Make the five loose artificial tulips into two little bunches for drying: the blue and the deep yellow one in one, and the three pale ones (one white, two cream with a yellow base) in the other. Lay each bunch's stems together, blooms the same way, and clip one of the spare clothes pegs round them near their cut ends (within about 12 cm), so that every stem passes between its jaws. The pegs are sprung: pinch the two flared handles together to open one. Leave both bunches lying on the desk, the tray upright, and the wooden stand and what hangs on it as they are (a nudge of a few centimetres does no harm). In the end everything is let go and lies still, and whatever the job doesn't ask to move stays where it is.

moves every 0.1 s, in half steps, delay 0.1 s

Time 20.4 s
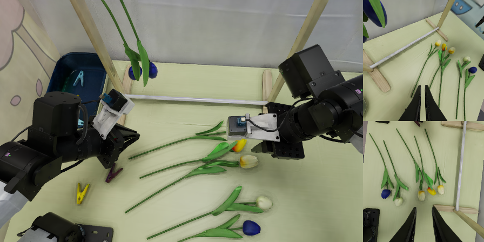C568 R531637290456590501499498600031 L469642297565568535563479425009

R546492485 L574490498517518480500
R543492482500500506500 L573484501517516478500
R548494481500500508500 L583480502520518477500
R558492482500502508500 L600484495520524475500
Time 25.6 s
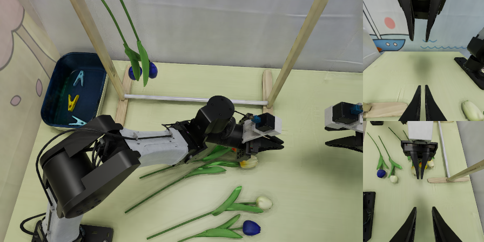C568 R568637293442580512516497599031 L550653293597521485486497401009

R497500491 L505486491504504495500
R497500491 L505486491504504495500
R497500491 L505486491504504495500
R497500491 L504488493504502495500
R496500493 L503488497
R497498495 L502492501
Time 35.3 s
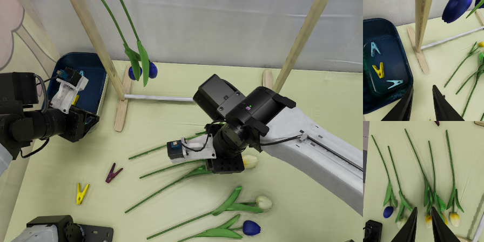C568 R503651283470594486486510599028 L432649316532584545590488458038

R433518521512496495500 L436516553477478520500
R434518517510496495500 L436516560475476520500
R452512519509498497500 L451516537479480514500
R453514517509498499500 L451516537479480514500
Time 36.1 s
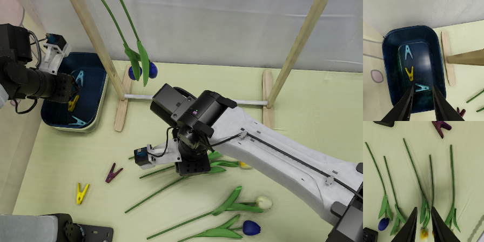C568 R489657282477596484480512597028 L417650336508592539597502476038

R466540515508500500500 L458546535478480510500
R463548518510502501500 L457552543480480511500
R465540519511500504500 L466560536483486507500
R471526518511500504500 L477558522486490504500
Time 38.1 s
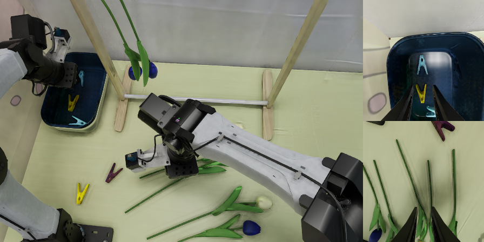C568 R484663283478596486480510597028 L410664349499594533599507485038

R494506506 L495524496492496500500
R494506506 L495524496490496499500
R494506506 L495524496490496497500
R494506506 L495524494490496497500
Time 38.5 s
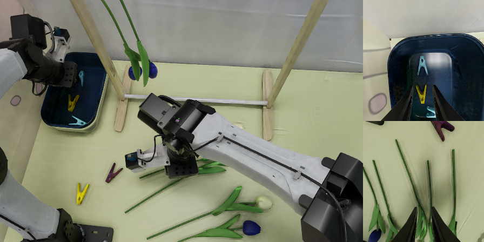C568 R484663283477596486480510597028 L410663349499594534599507485038

R494506506 L495524494490496497500
R494504505 L495524494490496499500
R497502503 L495524494490496499500
L495524494490496499500
L495524494490496497500
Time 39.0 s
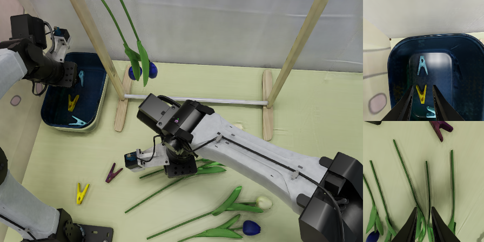C568 R484664284477596487480508598028 L410663349499594534599507485038

L495524494490498497500
L495520494490498497500
L495516494492498500500
L497514495492498500500
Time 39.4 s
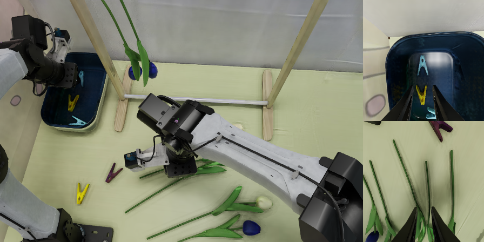C568 R484664284477596487480508598028 L410665349499594533599507486038

L497516495492498500500
L497516495492498498500
L500516494492498498500
L498516493492498498500
L498516493492498500500
R498508506504500501500 L498516493492498500500
R495520515510498501500 L497516495492498498500
R494524521514498502500 L498516493492498498500
R492516519511498504500 L500516494492498498500
R493506515508498502500 L498516493492498498500
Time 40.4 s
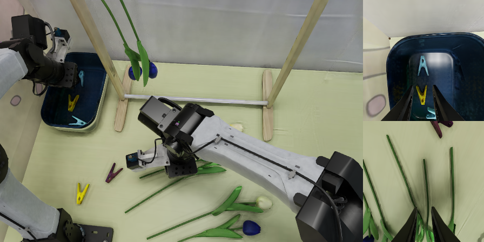C568 R484667285477597491480505598028 L410665349498594533599507486038

R493500510505498504500 L498516493492498500500
R496500507 L498516493492498500500
R496500505 L498516493492498500500
L500516494492498498500
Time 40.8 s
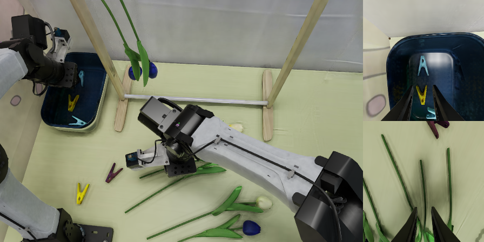C568 R483667286476597492480503598028 L410665349498594533599507486038

L500516494492498498500
L500514494492498498500
L499510496494500498500
L499510496
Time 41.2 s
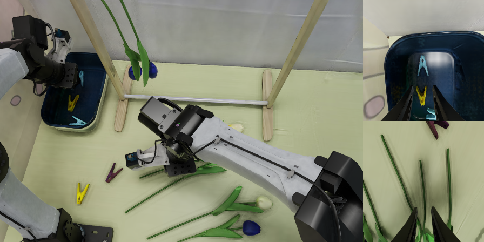C568 R483667286476597493479502598028 L410665349499595532599506486038

L497510495
L497510495
L497510495
L497510495
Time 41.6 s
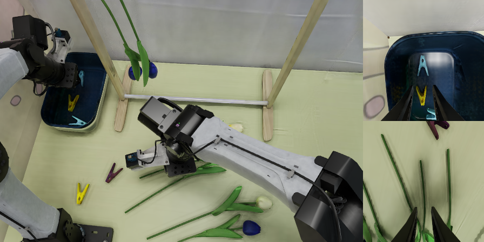C568 R483667286476597493479502598028 L410665349499595532599506486038

L497510495
L497508495
L499504496
hold
hold
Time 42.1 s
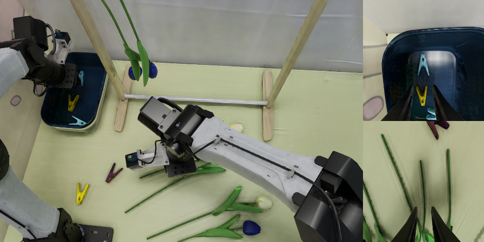C568 R483667286476597493479502598028 L409666348499595530599506486038

hold
R511516504 L501518509
R519530506 L501532517
R524536505 L499540523
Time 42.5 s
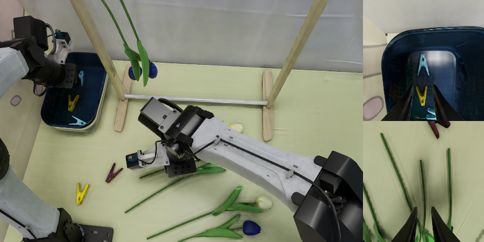C568 R484670285477597492478503598028 L409668348499596529599505486038

R514520510 L500532521
R505512512 L501520523
R499508510505500506500 L502512521508502500500
R500510508 L502514520506502502500
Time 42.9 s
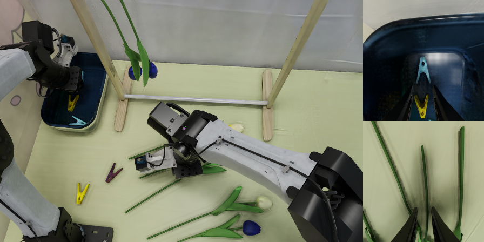C568 R487674286478597491479504598028 L409673350499596527599505486038

R501510509 L504518516
R501510509 L503520511
R502508507 L503514511
R500502506 L503508509
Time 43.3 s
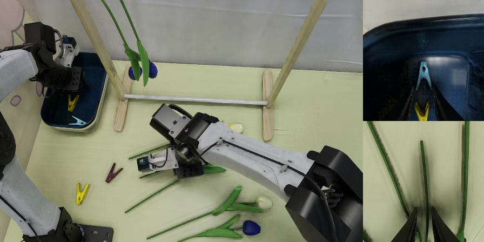C568 R488677286477597492479503598028 L409676351499596528599505486038

R501502504 L505506506
R501502504500500500472 L505504504
R501502504500500500472 L505506504
R501502502500500500490 L506506502
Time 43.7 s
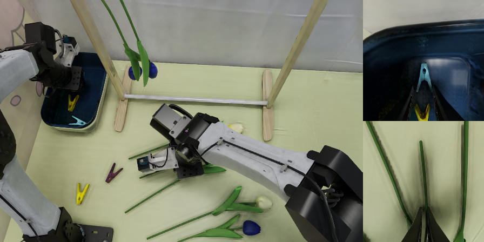C568 R487677286476597493478502598001 L409676352499596529599505486038

L506506502
L504506501
L506506502
R501496502 L506506502
R501492502 L506506502
R501492502 L504506501
R501492502 L506506502
R501492502 L504506501
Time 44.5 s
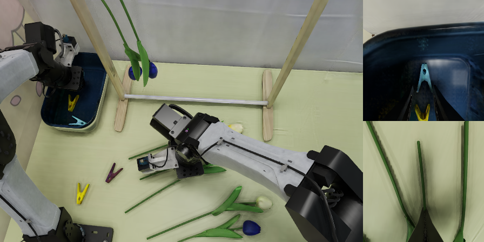C568 R487677287476597493478502598000 L409676352499596529599506486038

R501492502 L504506499
R501492502 L502506499
R501492502 L502506499
R499492502 L502506499
R498492501 L504506499
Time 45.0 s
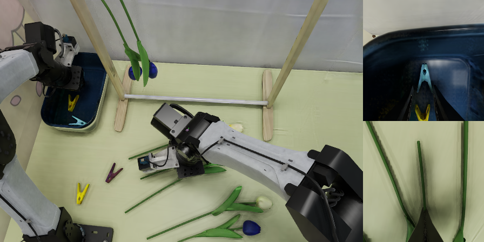C568 R488677287477597492479503598000 L409676352499596529599506486038

R498492501 L504506499
R498492501 L502506499
R497494503 L503506497
R498496501 L503506497
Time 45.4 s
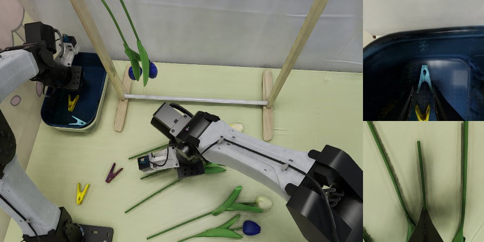C568 R488676287477597492479503598000 L409676353499595530599506486038

R495496503 L503506497
R495496503 L503506497
R497496503 L504506495
R498496501 L504506495
R498496501 L504506495
R498496501 L504506495
R498496501 L504506495
R498496501 L504506495
R498496501 L503504497
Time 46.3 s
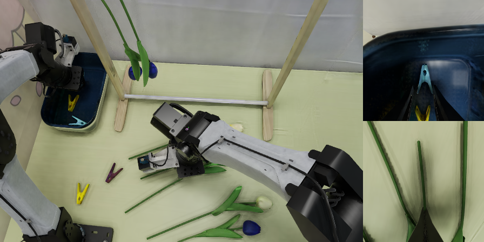C568 R488676287477597492479503598000 L409676352499596530599506486038

R498496501
R498496501
R498496501
R498498501
R498498501 L502504499
R498498501 L501508498
R498498501 L501508498
R498496501 L501508496
R498498501 L501508496
R498498501 L501508496
R498498501 L501508496
R498498501 L501508496
R498498501 L501508496
L501508496
L501508496
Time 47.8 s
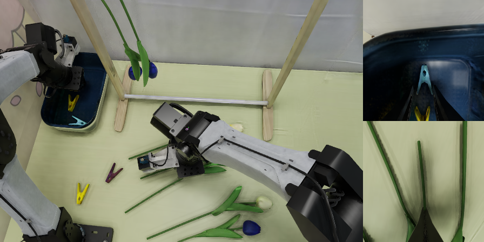C568 R488676287477597492479503598000 L409676353499595530599506486038

L501508496
L501508496
L501508496
L501508496498500499482
L501506496498500499482
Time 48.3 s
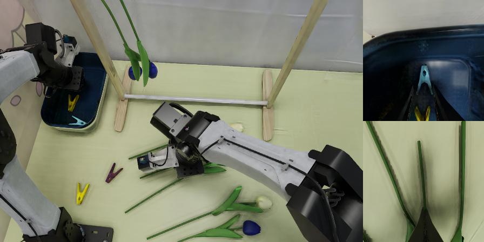C568 R488676287477597492479502598000 L409676353499595530599505486032

L499506496498500499489
L495506494
L495506494
L494506494
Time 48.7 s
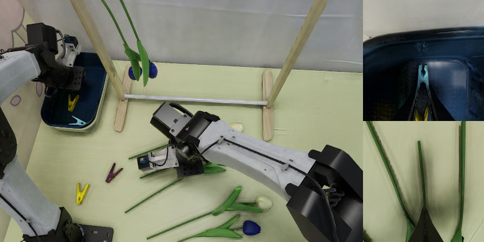C568 R488676287477597492479502598000 L410677353499595531599505485022

L494506494498498499487
L495506494498498499487
L494506494498498501492
L494506492498498501495
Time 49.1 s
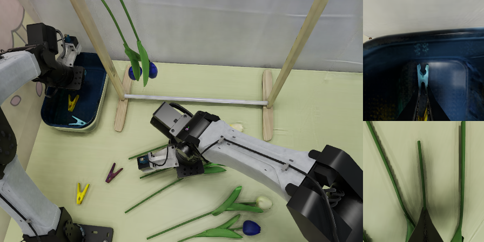C568 R488676287477597493479502598000 L410677353500595531599505485014

L494506494498498501495
L494506494498498501495
L494506492498498501504
L494506492
R502478501 L496470480
R502456501 L500434466
R502436501 L504400453
R501424502 L506368452
R504424499 L510356453
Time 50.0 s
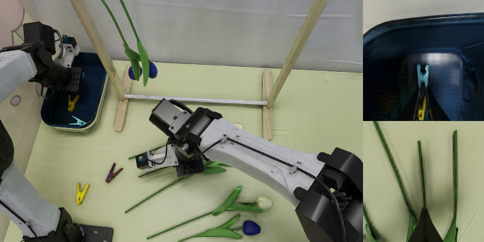C568 R487668288475597494478501598000 L411669348499596529599505485014

R509430497 L512358454
R520442496 L521382444506504494500
R531450495497502497500 L530404430509506490500
R531466495 L528434437507506490500
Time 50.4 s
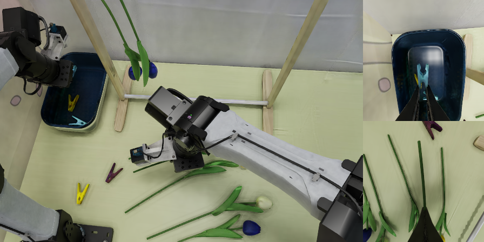C568 R488659288475597494478500598000 L413652341500595532599505484014

R537476497496504499500 L538460432509512484500
R544490495496504501500 L547478435514518481500
R552498493494504500500 L553484428517520478500
R554500494495504503500 L559474438526522477500
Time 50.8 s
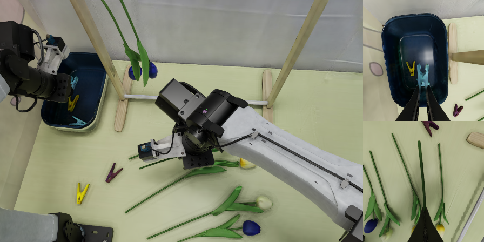C568 R495655288475597495481500598000 L419652327509595531598498479014

R549498496496502505500 L562466448531524474500
R545498495496502507500 L563470450531524474500
R543498496497502510500 L570472455529526473500
R543498496497502510500 L576472458529528473500
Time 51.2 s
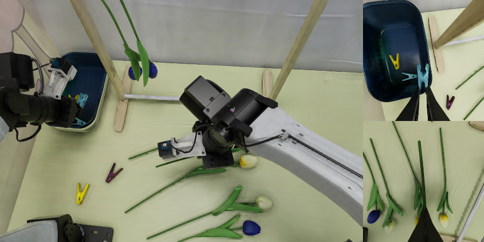C568 R504653288473596496484499599000 L427652316522589539594490469014

R541498496497500510500 L576472463528528475500
R540496498497500510500 L580470466528528475500
R541498496497502510500 L585468469527528475500
R541500496495502509500 L583468475524528476500
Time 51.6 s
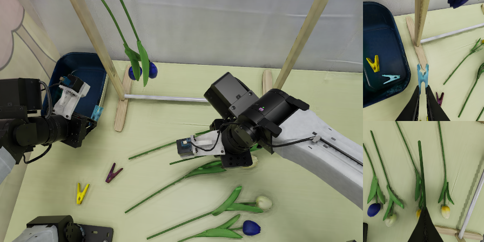C568 R512652288470595498487498599000 L437652309535584542589485456014

R541498496495502509500 L587468481524526476500
R541498496496502511500 L590470486522526475500
R542498494495500511500 L592470486522524475500
R540498493495500511500 L592466493520524475500
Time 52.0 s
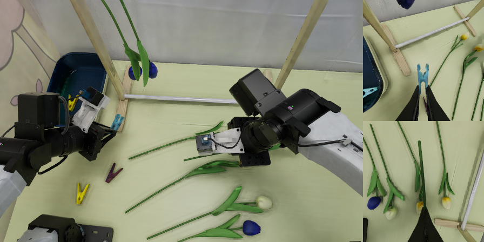C568 R521651289467594500491497600000 L452653302550577540577481440014

R537496495495500511500 L595462498520524475500
R541500490493502508500 L598460501520524475500
R527502487493500508500 L571464507517516478500
R527500485493500508500 L570468505515514477500
